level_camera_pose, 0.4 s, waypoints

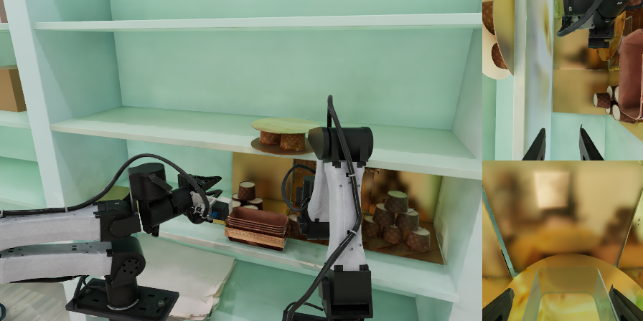R 247 446 932, 37 10 92, 93 2 -38, 92. L -58 334 749, 71 -2 70, 2 100 1, 30. Camera 553, 0 34 94, 100 0 0
R562611483537510592593502462092 L485583437571498570502600501030

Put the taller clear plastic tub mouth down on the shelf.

R563613483536512592593499463092
